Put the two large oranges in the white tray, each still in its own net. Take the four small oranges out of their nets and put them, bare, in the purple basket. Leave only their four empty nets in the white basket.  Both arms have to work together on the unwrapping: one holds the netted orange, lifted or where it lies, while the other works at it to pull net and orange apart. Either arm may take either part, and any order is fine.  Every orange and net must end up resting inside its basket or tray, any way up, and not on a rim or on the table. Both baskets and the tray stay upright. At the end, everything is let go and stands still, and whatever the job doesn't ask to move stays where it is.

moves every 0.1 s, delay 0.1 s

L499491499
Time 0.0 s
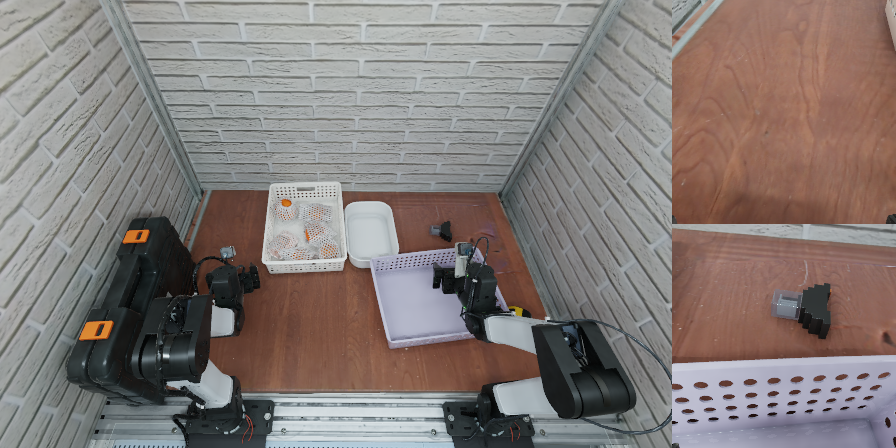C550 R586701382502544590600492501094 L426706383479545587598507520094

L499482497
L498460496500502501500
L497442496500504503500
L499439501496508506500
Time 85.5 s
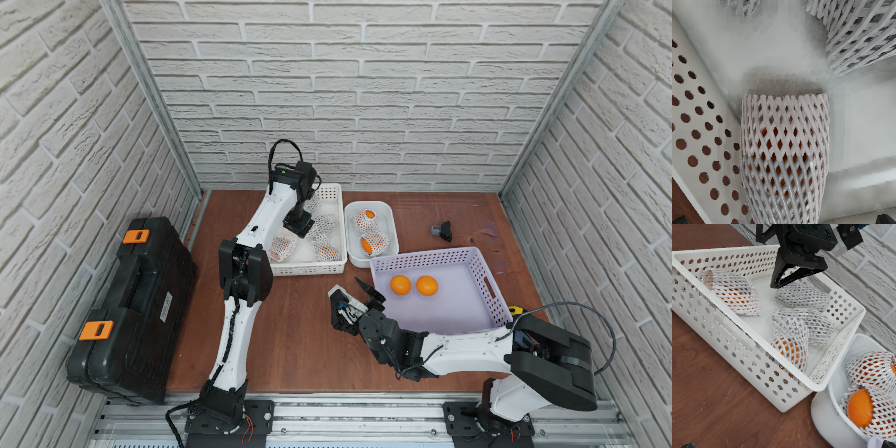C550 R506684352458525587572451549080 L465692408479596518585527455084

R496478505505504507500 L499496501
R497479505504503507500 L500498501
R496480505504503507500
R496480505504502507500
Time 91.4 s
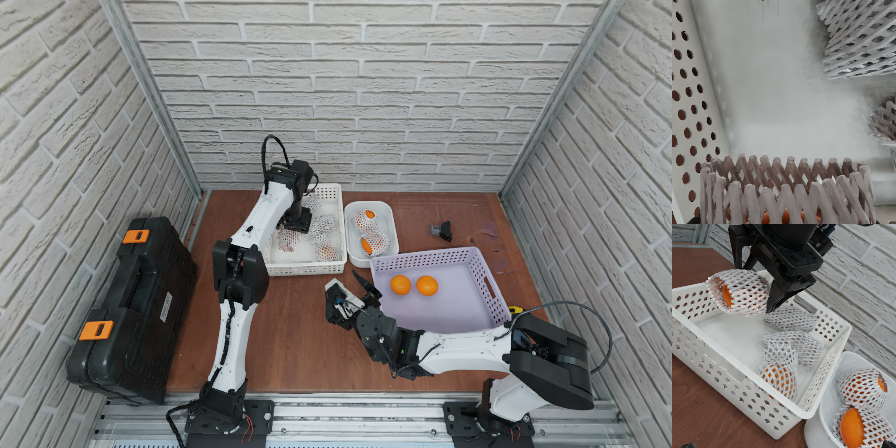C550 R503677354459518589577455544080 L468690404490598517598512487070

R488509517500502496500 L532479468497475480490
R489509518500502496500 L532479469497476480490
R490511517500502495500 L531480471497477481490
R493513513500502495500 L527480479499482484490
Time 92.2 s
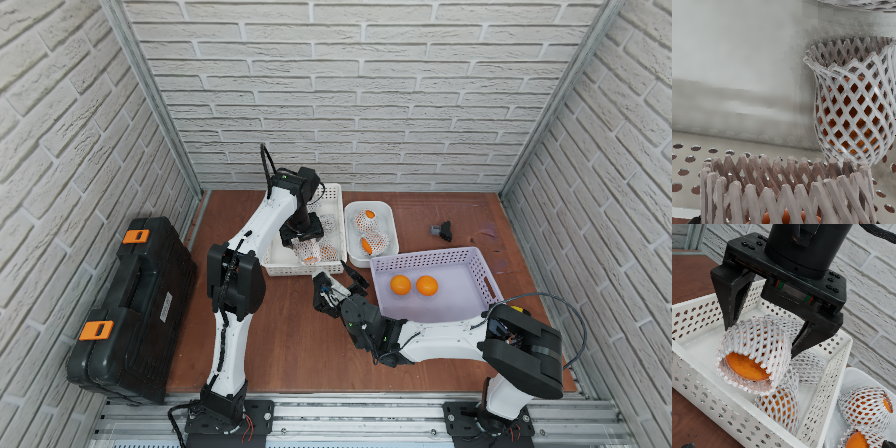C550 R497675361461516591578454542080 L479688392508599507596490525070

R497514509499501495500 L518480490502491489490
R499515507499501495500 L515482491502494491490
R499515507499501495500 L515482491502494492490
R499515507499501495500 L515482491502494492490
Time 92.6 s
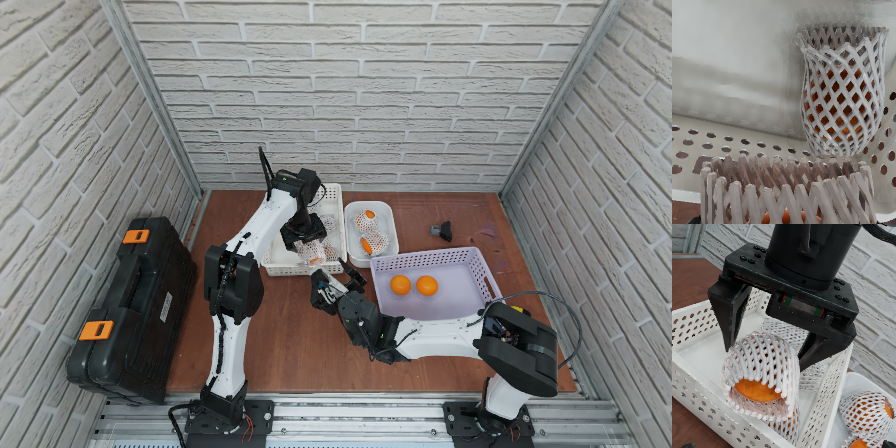C550 R495675362461516591578453542080 L482687390513599507593485533070

R498515508499502495500 L516482490502494491490
R499514507499502495500 L514482492502496492490
R501514506499501496500 L511482494503497493490
R502514505499501496500 L510482495503499495490
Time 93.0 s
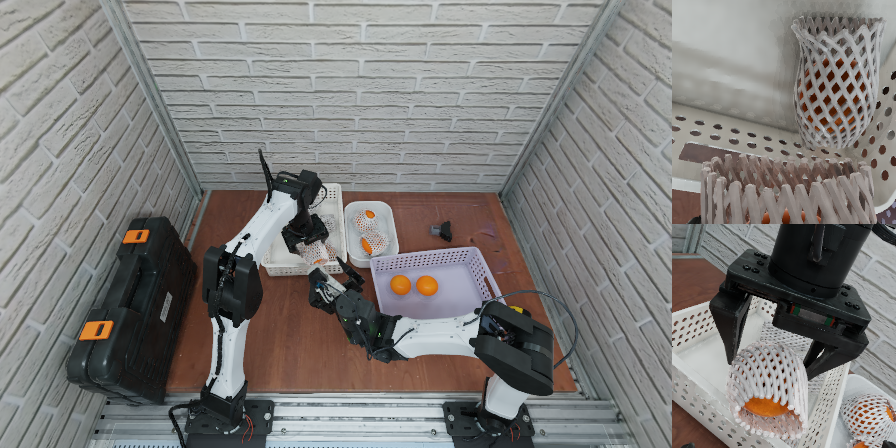C550 R494675363461516591578453541080 L483687389516599507591483538070

R502515505498501496500 L509483495503499495490
R502515505498501495500 L509482495503500495490
R502513504499501496500 L508482495503500495490
R501509502 L507484495502500496490
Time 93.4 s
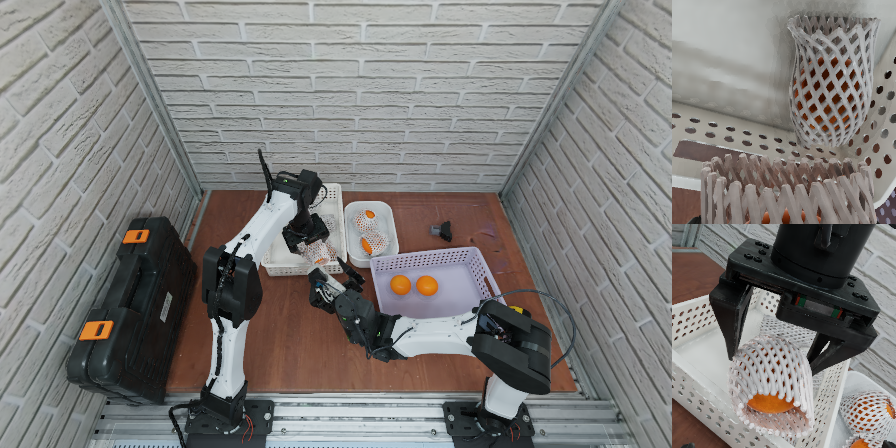C550 R495677364463517591577452541080 L484686388517598508590481538070

R500504500 L505490497
L502498498
hold
hold
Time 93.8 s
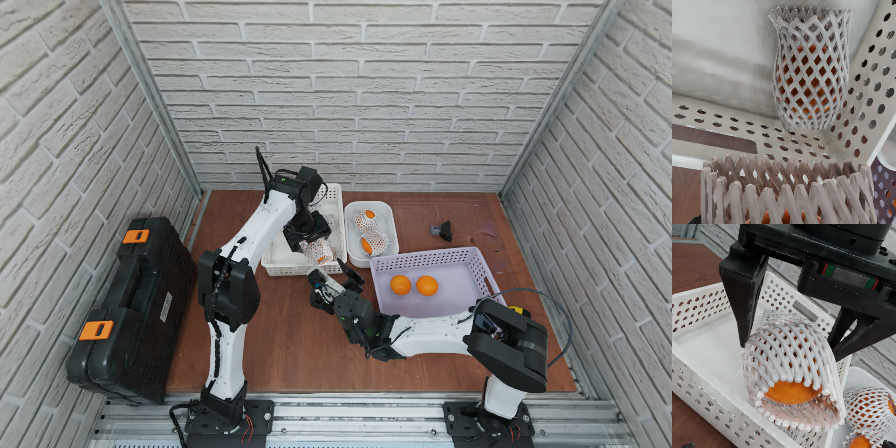C550 R495679364463519591577451541080 L486682387520597510590477538070

L499502501
L499502501
L499502501
hold
hold
L499502501
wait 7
R500505510501499501500
R499510519
R496513528503497501500
R492510529504496502500
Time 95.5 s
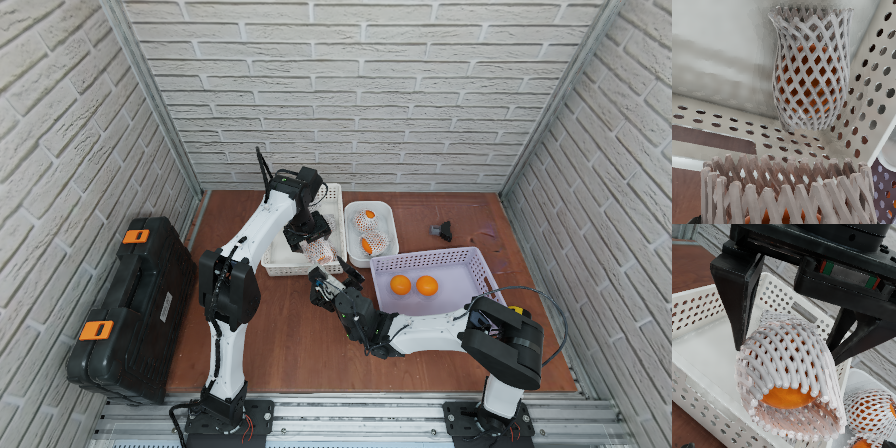C550 R495681368463518591577450541080 L486682388520597510590477538070

R487501525505495504500
R485492520505494505500
R485488516505495506500
R489489511504496505500
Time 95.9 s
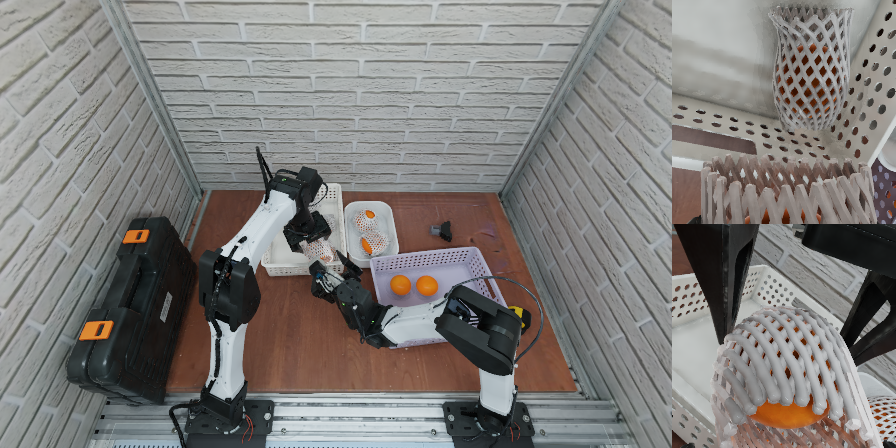C550 R494686376461516591576449541080 L486682388520597510590477538070

R490492509503496504500
R491494508503497503500
R491494509503497502500
R491494510503498502500
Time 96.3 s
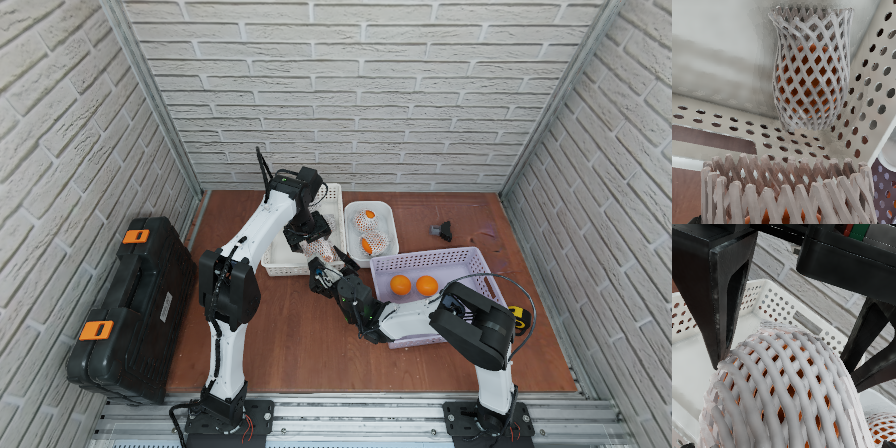C550 R492685379459513590576450542080 L486682388520597510590477538070

R491494510503497502500
R491494509502498502500
R493494507502498502500
R495494504
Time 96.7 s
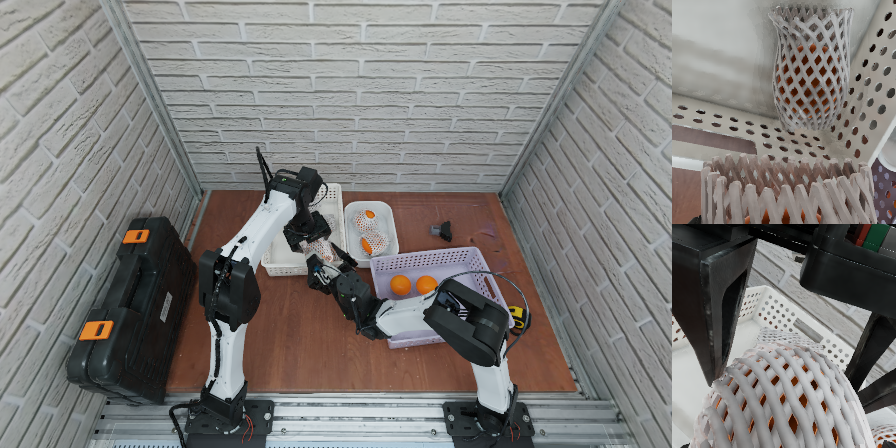C550 R491685381457511590576450542080 L486682388520597510590477538070

R496495502501499502495
R497496502501499501495
R497497502501499501491
R497497502500499501491
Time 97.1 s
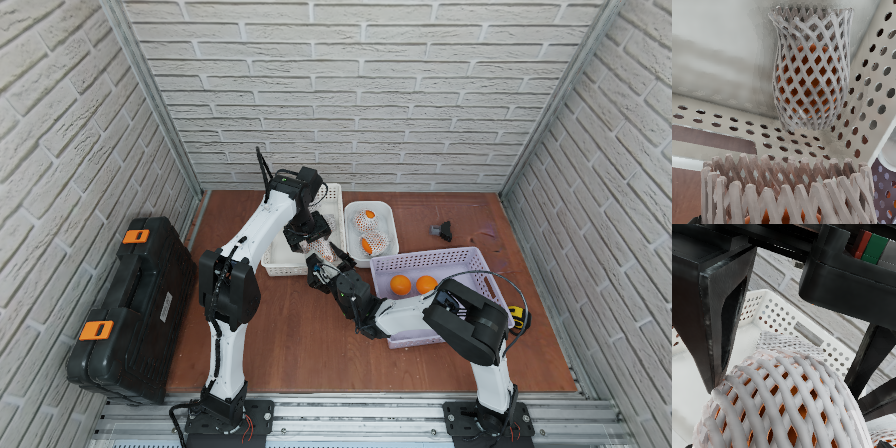C550 R490685382457510590576450542075 L486682388520597510590477538070

R497497502500499501491
R498497502500500501491
R499500501500500500491
R501501501500500500491
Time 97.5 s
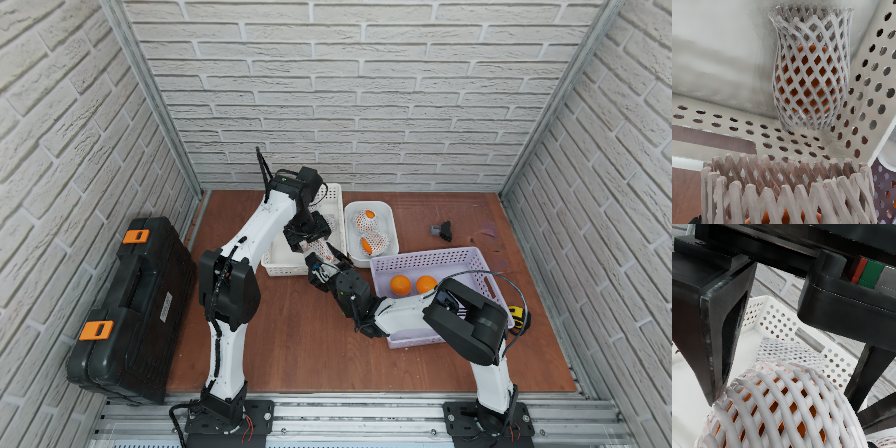C550 R489683382455509589576451543062 L486682388520597510590477538070

R501501501500501500491
R501501501500501500491
R502501501500501500491
R501501500500501500491
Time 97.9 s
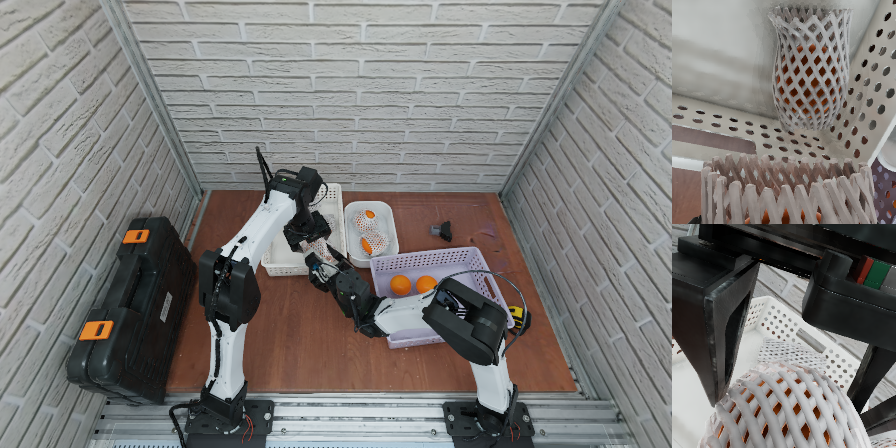C550 R489683382455509589576451543056 L486682388520597510590477538070

R501501500500501500495
R501501500500501500495
R501501500500501500495
R501501500500500500506
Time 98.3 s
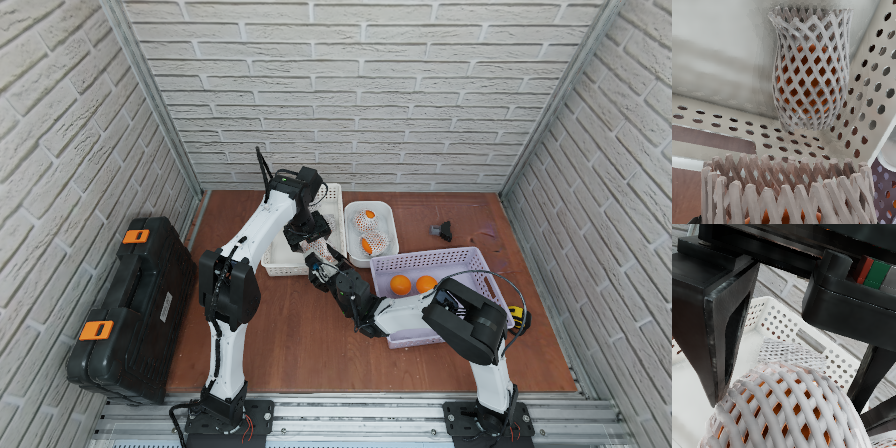C550 R489683382455509589576451543056 L486682388520597510590477538070

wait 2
R503501497 L499500502
R504501495 L498500504
R508501489 L496500509
R510501483 L493500512
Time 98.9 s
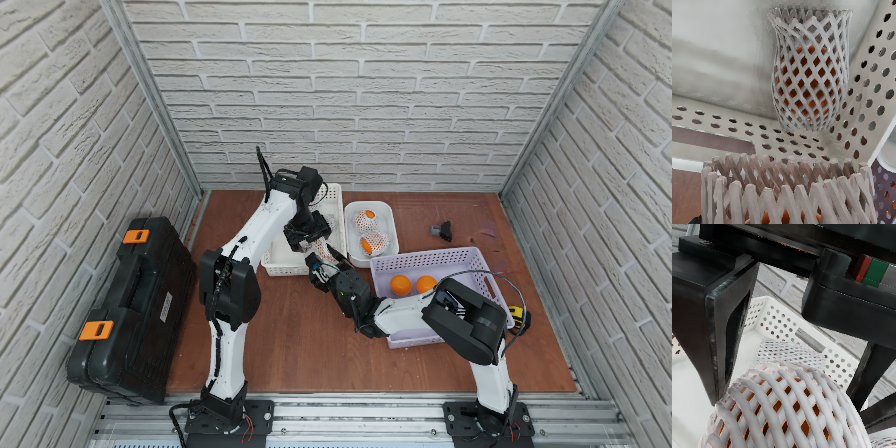C550 R490684382456509589576451543056 L486683388520597509590478538070

R513499479 L490498515
R514498476 L485495519
R515497474 L480493527506499502490
R516499473 L474493535509498503490
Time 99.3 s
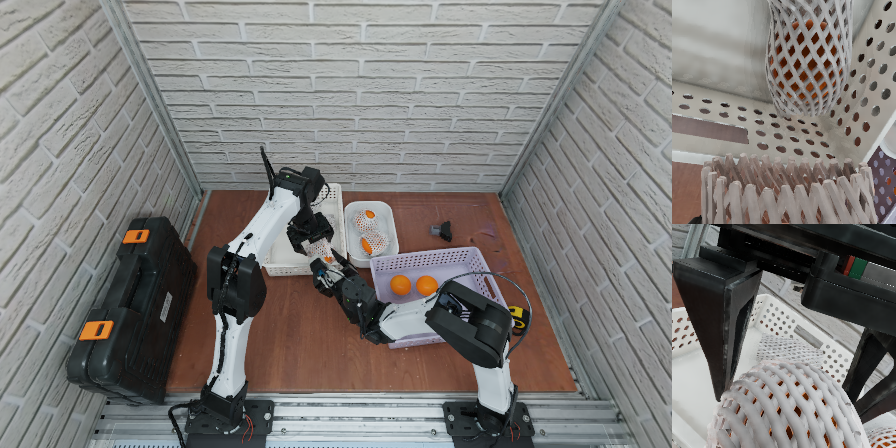C550 R492684378455507589576452543057 L488684386524597499590478537069

R520502473496502498500 L468495542512499506490
R523505473494503497500 L463496545514500509490
R532506477488504498506 L465499536512506513490
R539500482484506500506 L475505521507513517490
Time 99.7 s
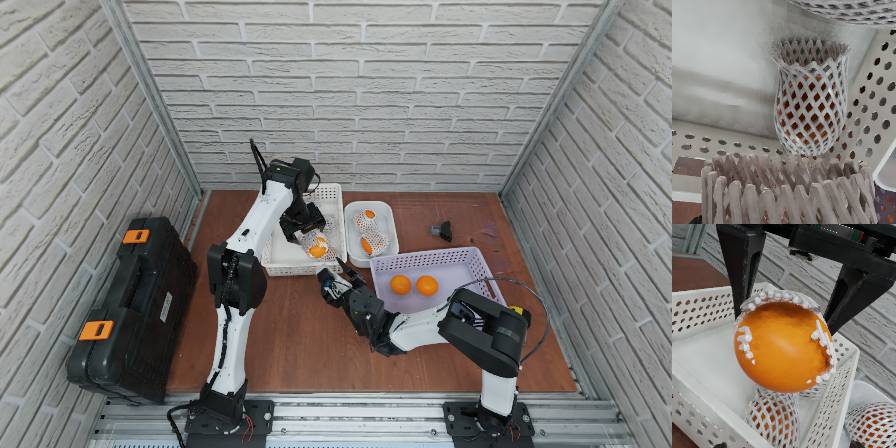C550 R498685371457511590576451543052 L481683396521598508590478537069

R532497488487505501500 L485507509503513514490
R500500500500500500506 L500500500500500500490
R500500500500500500500 L500500500500500500490
R499503500500500499506
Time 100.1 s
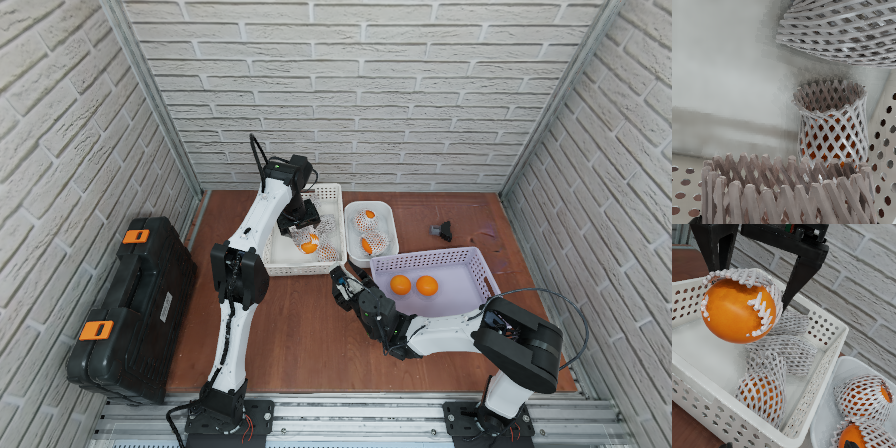C550 R504683368460517590579456543047 L477684401512599510594485530069

R503489497500500502506 L500498501
R503487498 L500498501
R502488497501499502506 L500498501
R502489497 L500498501
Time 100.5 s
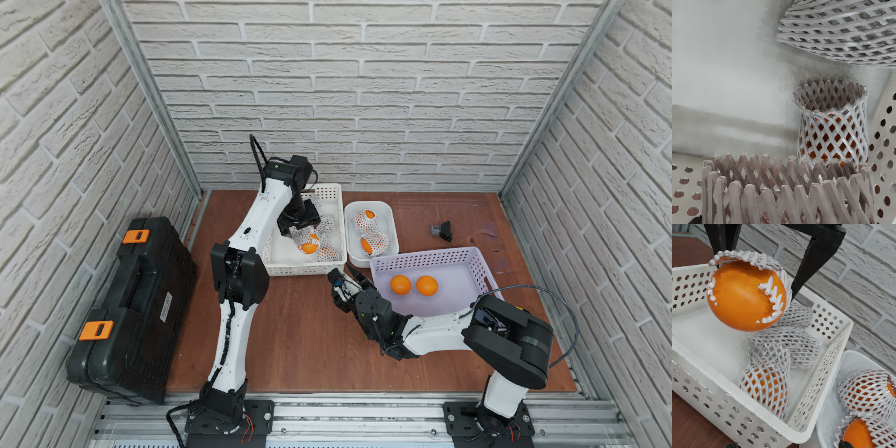C550 R504685368461518590578455543042 L477684401513599510594485531069

R502490497500499502506 L501498501
R502492498500499502506 L501498501
R501497498 L500498500
R500503499499499499506 L500498501
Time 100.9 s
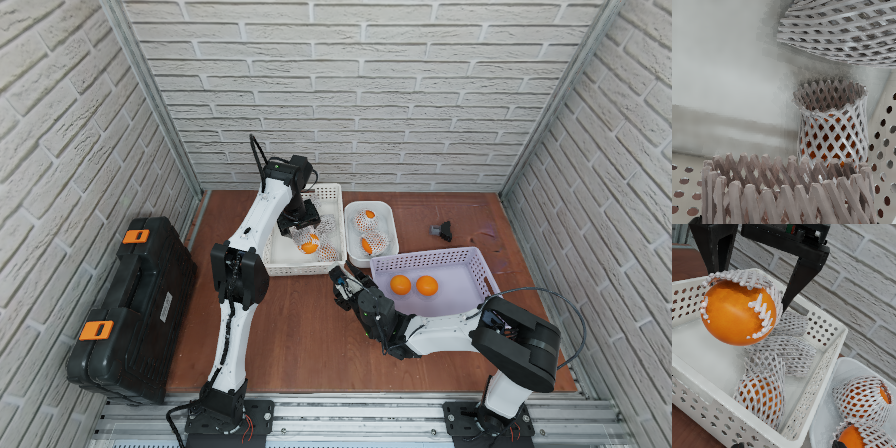C550 R504681368460515590579456542037 L477684401513599510594485531069

R500505499
R500504499499499499506
R500503499500500500506
hold
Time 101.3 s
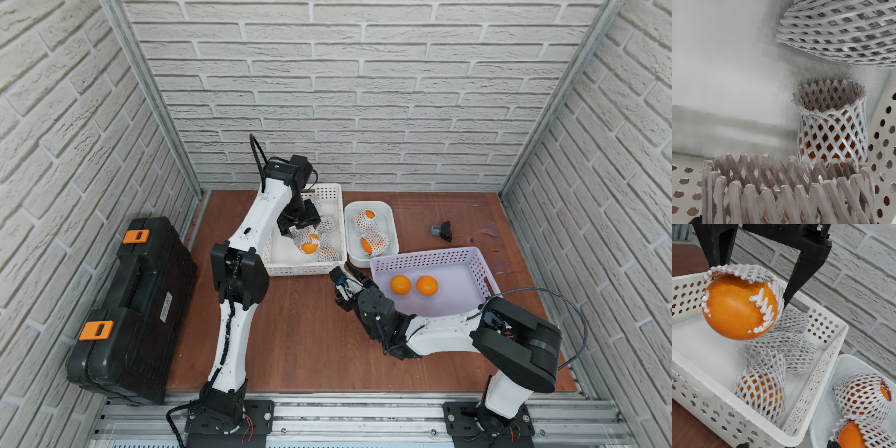C550 R505682368460517590579456543031 L477684401513599510594485531069

R499500500500500500506
hold
R499499500500500501506
R499499500500500501506
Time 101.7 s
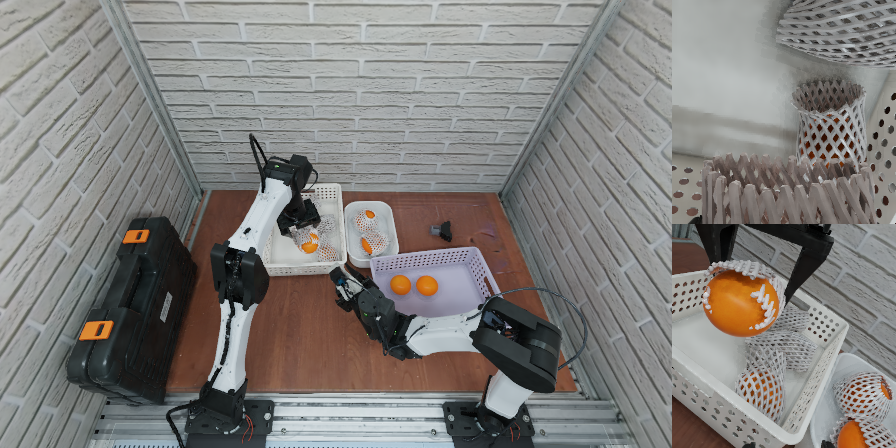C550 R505682368460517590579456543027 L477684401513599511594485531069

hold
R499499500501500500506
hold
R499499500501500500506
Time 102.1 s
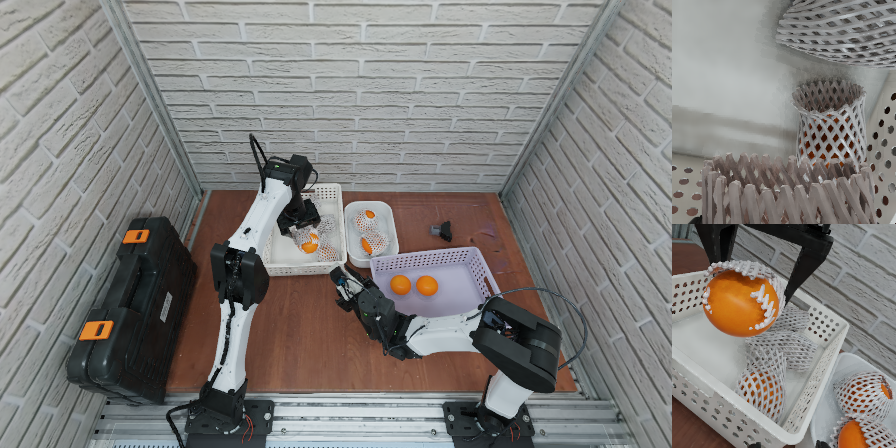C550 R505682368460517590579456543022 L477684401513599511594485531069

R499499501500500500506
hold
R499500501500500500506
hold
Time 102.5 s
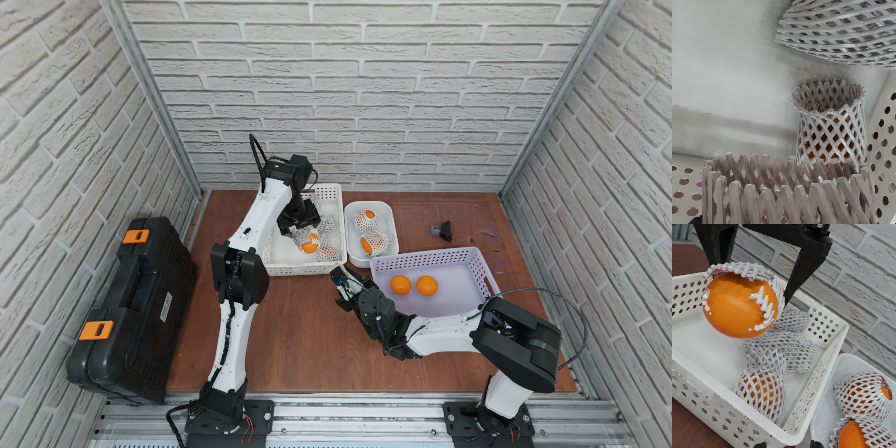C550 R505682368460517590579456543018 L477684401513599511594485530069

R499500500500500500506
R499500500500500500506
hold
R500500501500500500506
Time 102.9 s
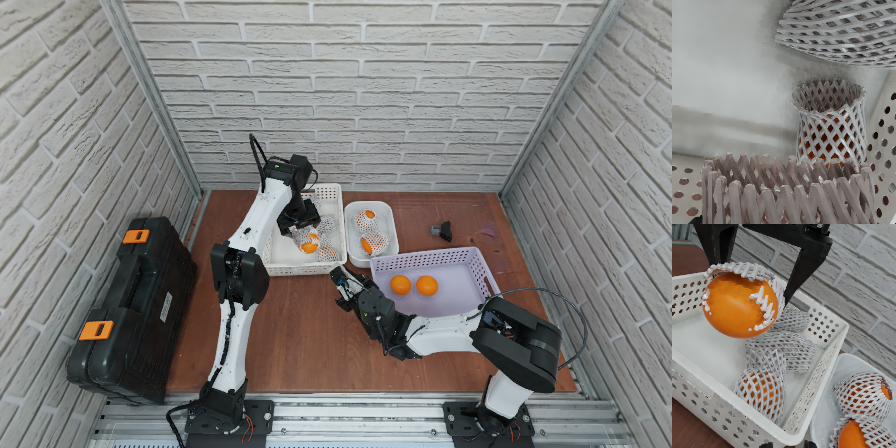C550 R505682368460517590579456543012 L477684401513599511594485530069

hold
R499500500500500500506
R499500500500500500506
hold
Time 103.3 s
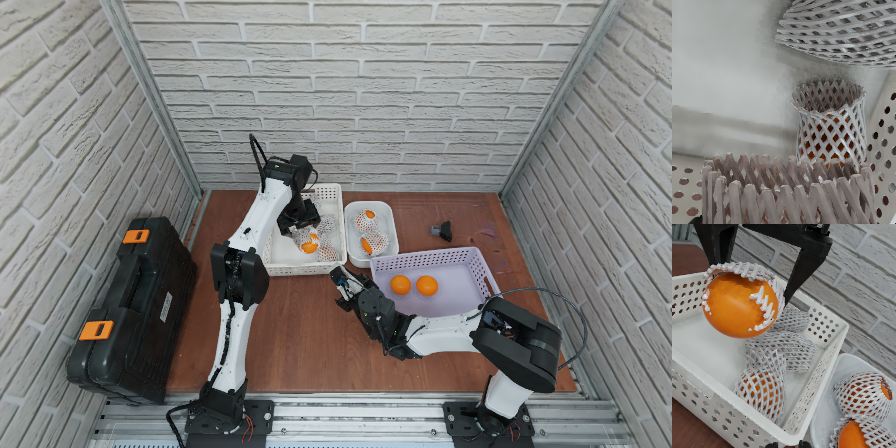C550 R505682368460517590579456543008 L477684401513599511594485530069

R500500501500500500506
hold
R500500500500499500506
R500500500500500500506
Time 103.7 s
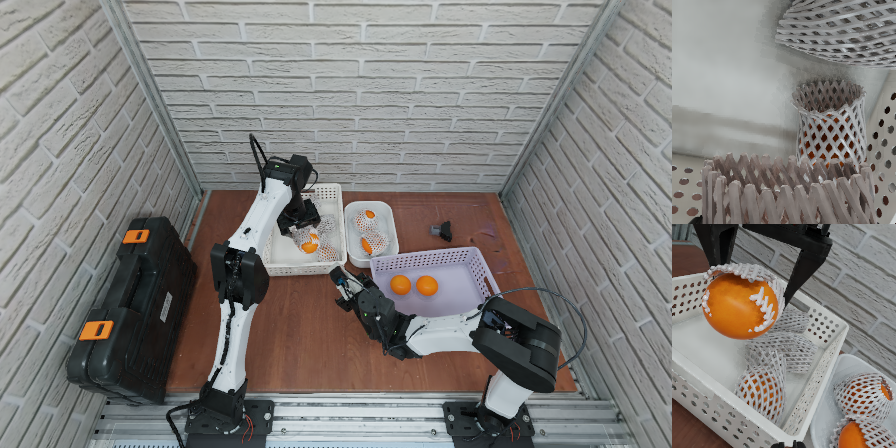C550 R505682368460517590579456543003 L477684401513599511594485530069

hold
R500500500500500500506
hold
R497500501501500500540
R493499503501501500540
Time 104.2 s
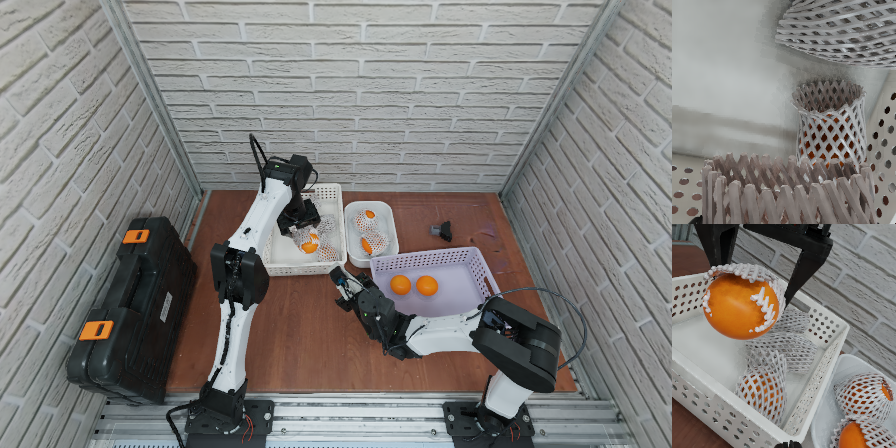C550 R505682368460517590579456543009 L477684401513599511594485530069

R485498506502501501540
R480496509504502502540
R477496510505503502532
R476496510505503502513
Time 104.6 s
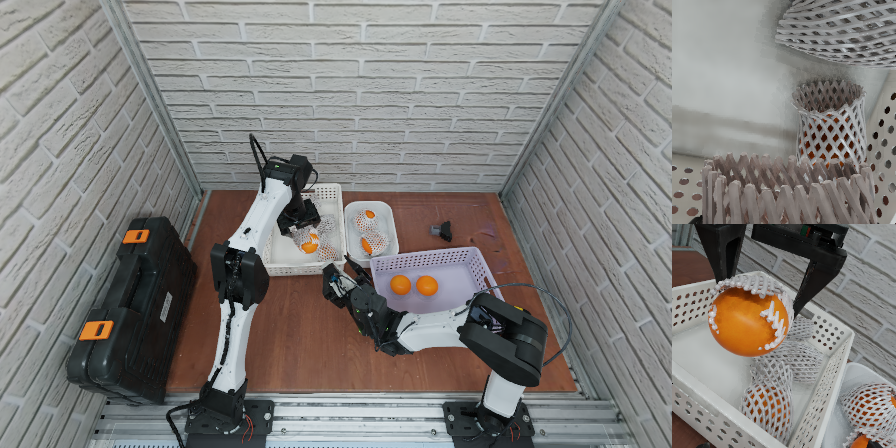C550 R500683371460515591580457542073 L477684401513599511594485530069

R475494509505504503500
R476492510505504503500
R478494516504504502500
R481496520504504501500
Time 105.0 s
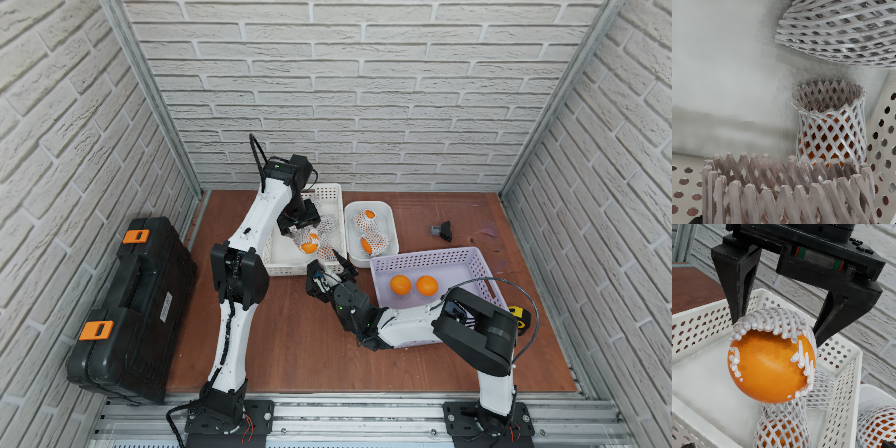C550 R490682375462510592581457539080 L477684401513599511594485530069

R489499516502503500500
R494501517
R498502518
R496502520
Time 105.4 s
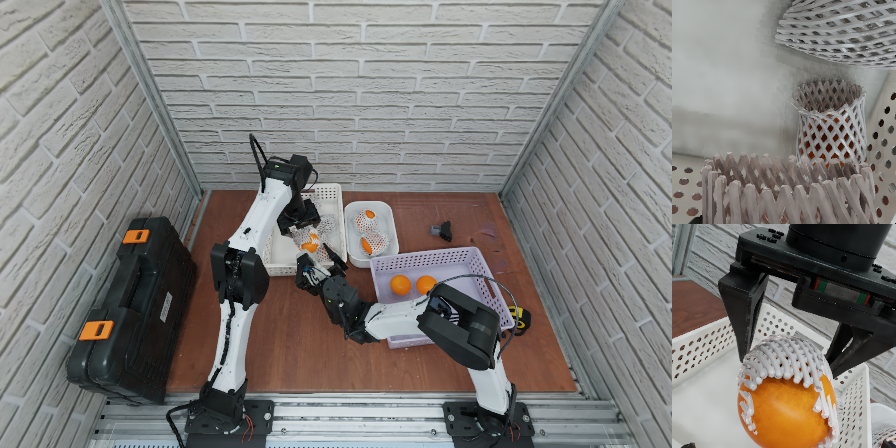C550 R485680379463507593583458536080 L477684401513599511594485530069

R496506516
R495509512499500497500
R496509508499499497500
R496508507499499497500
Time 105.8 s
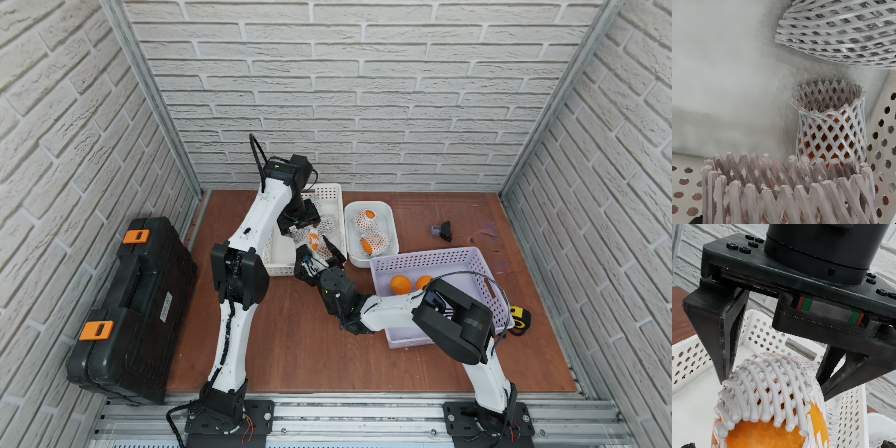C550 R484680385465505593584459534080 L477684401513599511594485530069

R497507508499499497500
R496506509499500497500
R496507509499500497500
R498508506499500497500
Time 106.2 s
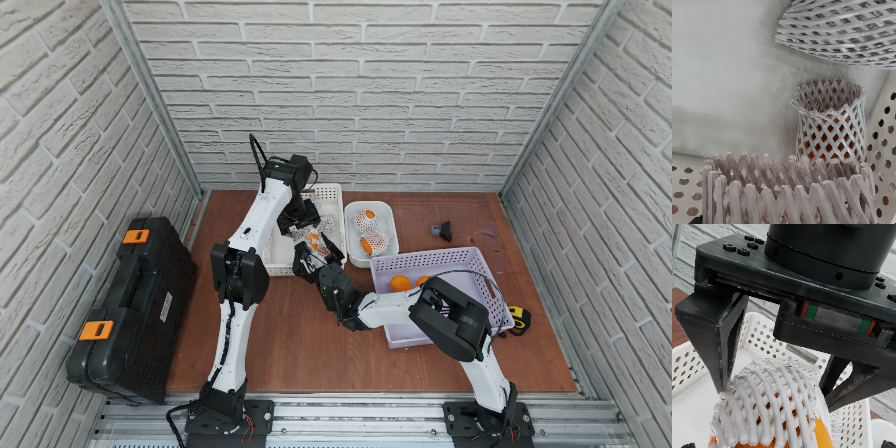C550 R483680388465505593585459534080 L477684401513599511594485530069

R499509503498499497500
R500508501498499497494
R500507501499499497494
R500507501499500497488
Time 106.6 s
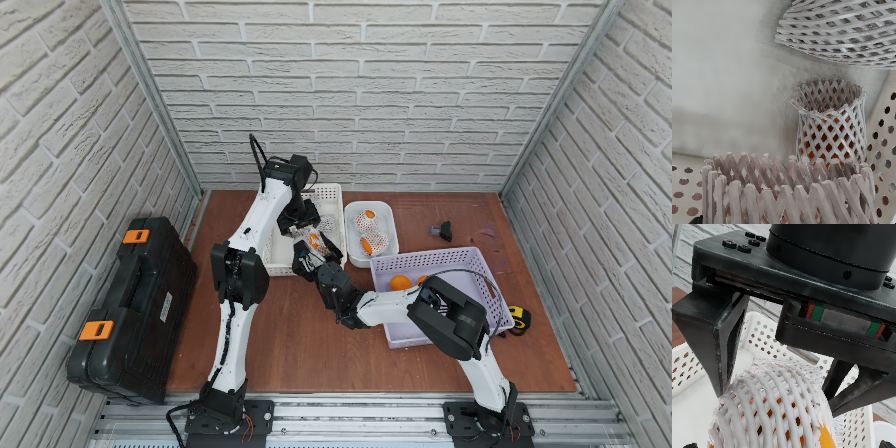C550 R482680388464505593584458535076 L477684401513599511594485530069

R500506501499500497488
R501506501499500497488
R502504501499501498488
R503504502499502498488
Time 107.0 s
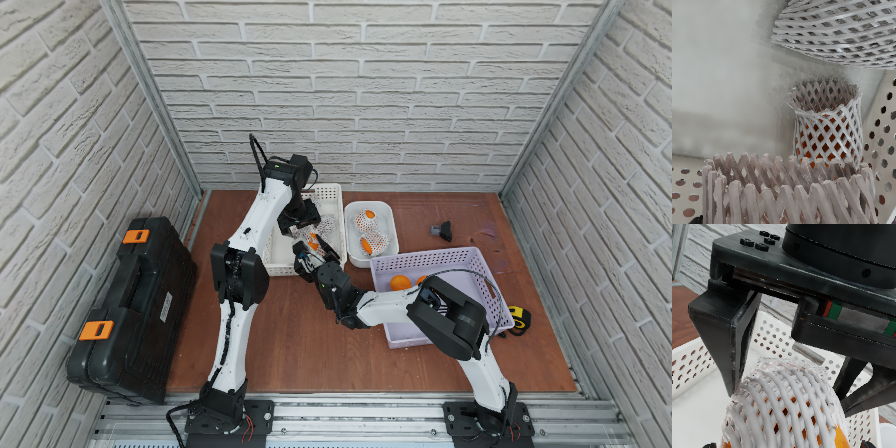C550 R481681388462506592583458537060 L478684401514598511594484530069

R503503502500502499488
R503503502500502499488
R503503502500502499488
R503502501500502499494
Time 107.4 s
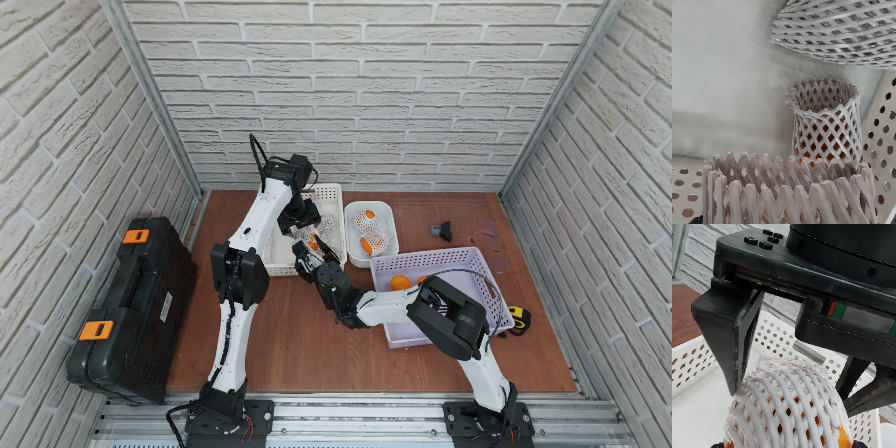C550 R481681388462507592583457537055 L478684401514598511594483530069

R503502501500502499494
R503502501500502499494
R503502501499501499504
R502502501 L499500498
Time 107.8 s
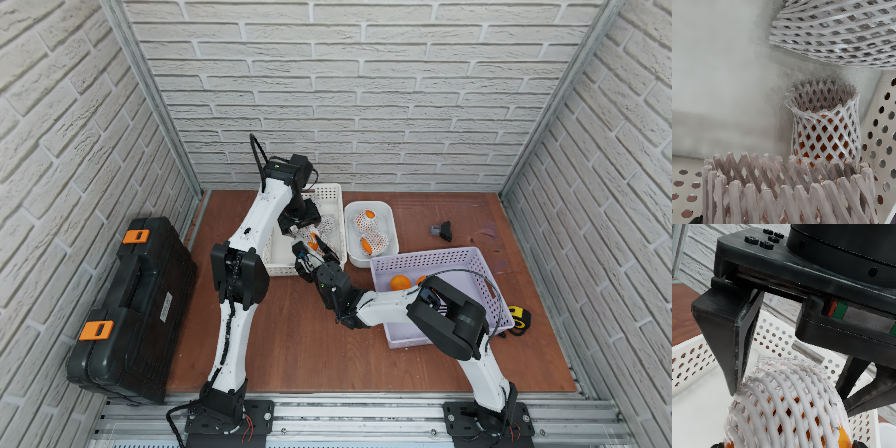C550 R481681388463506593583457536055 L478684401514598511594483530069

R502502501 L499500498
R502502501 L499500498
R502502501 L498500498
R502502501 L498500498
R502502501 L499500498
R502502501 L499500498
R502502501 L499500498
R501502501 L499500498
R501502500 L499500498
R501502500 L499500498
R502502500 L500500498
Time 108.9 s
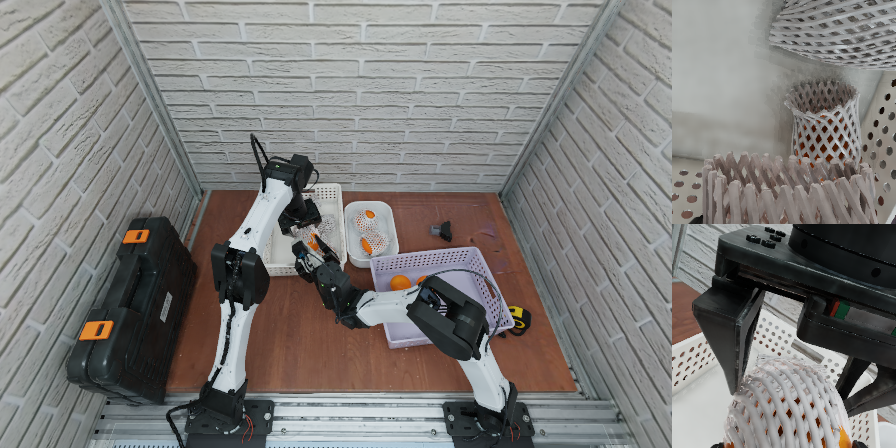C550 R482681388463507593583457536055 L478684401513598512594484530069

R502502500 L500500498
R501502500 L500500498
R501502500 L500500498
R501501500
R501501500
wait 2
R502500499
R502500497
R504499493
R505499489
R507499485
R507498483 L497500502
R508497478 L496499506
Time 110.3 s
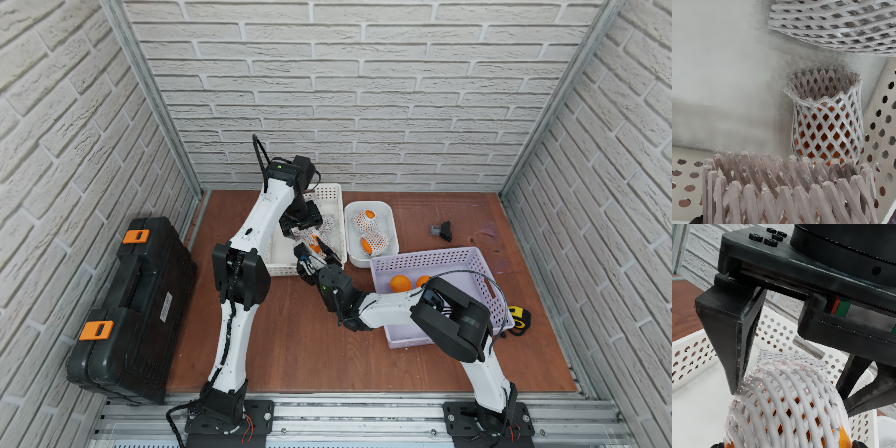C550 R483681386462508592582457537055 L479684399514599508594485530069

R509496474 L494499510504499501490
R513495470 L493498514506499502490
R516495468500503500500 L490498519508499503490
R527496472496505501500 L485499523510502506490
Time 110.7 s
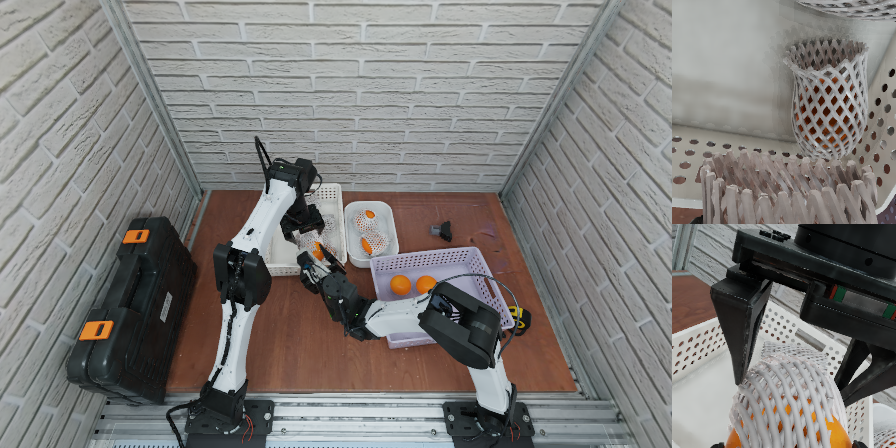C550 R486682378462510592581456539055 L481684396515599503594485529068

R535495477492506503500 L484501521509505508490
R529488485494505505500 L493501513505506506490
R522480486493502510500 L503503509504510506490
R521480486491500512500 L506507508502513507490
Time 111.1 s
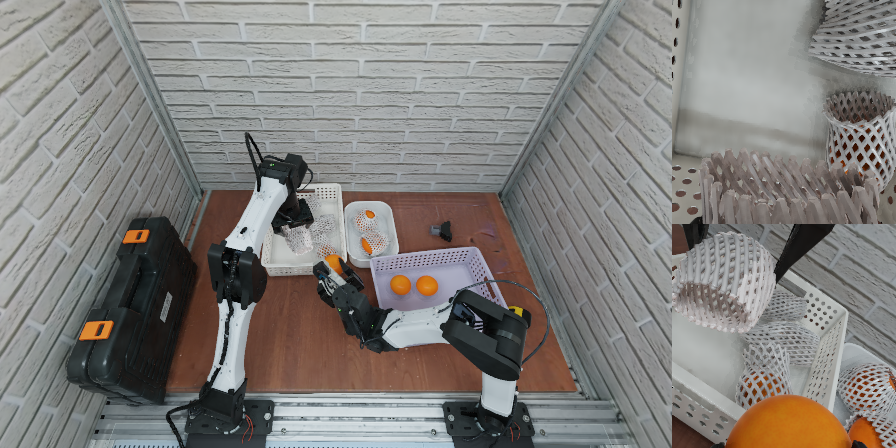C550 R499687372473521594582454534054 L471683402505599512596491528068

R525486484489499511500 L505514505500514509490
R526488484488499511500 L505517506499515510490
R524491483487499511500 L505521506498516510490
R521495483486497510500 L506523507498516510490
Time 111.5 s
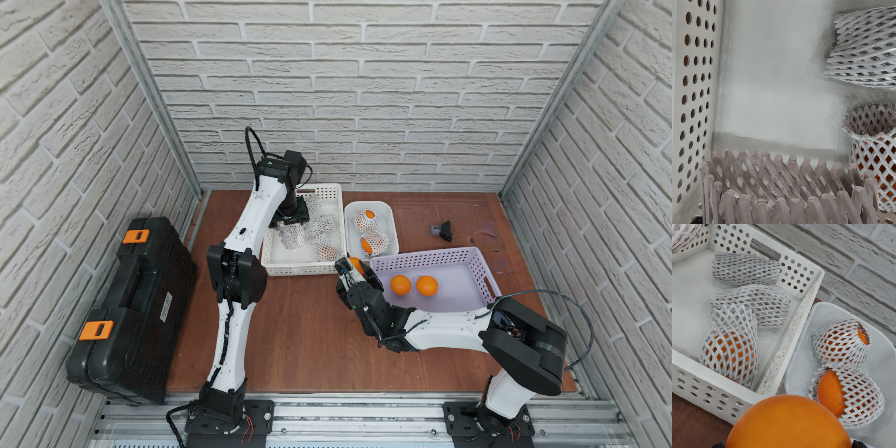C550 R516686369481533592587461532054 L467681404494598517599503517068

R521497483485497510500 L506524508498516510490
R521499483484497510500 L506525508498516511490
R519499482484497510500 L507526508498515511490
R519501481484496509500 L509524507498513508490
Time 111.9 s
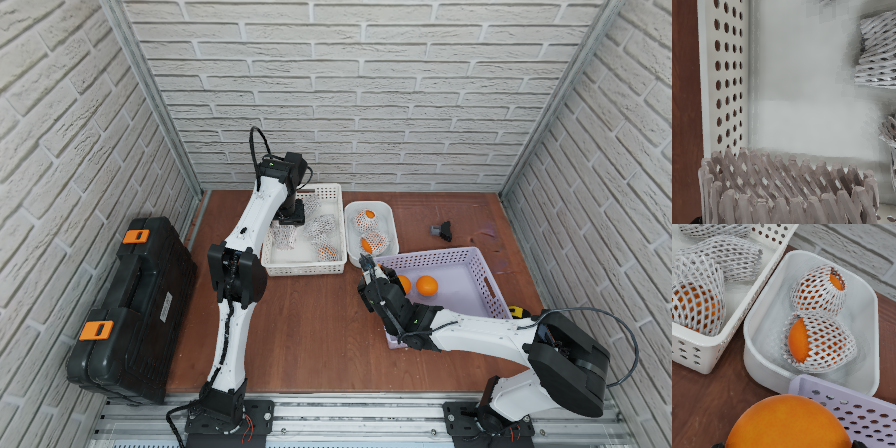C550 R528688366486545588589467531054 L463683405485597518599514506068

R520502481484496509500 L512521507499512506490
R520503482484496509500 L514518507500510503490
R516502483485496510500 L517516505500508501490
R509500484486495510500 L519511504500506499490
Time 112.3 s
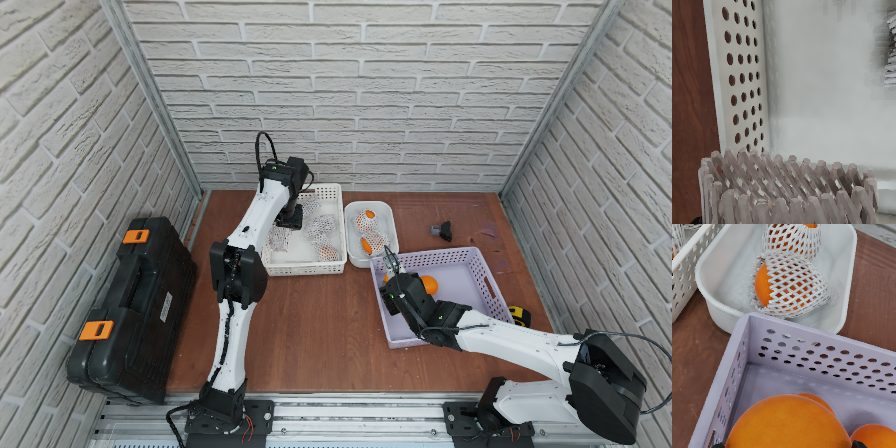C550 R544690362492560580592475529054 L460687406477596518597524497068

R503500486488494509500 L520508504501505497490
R498498488491493509500 L521508503500504497490
R493496490493493509500 L522508503500503496490
R488493493496492510500 L519508501500503496490
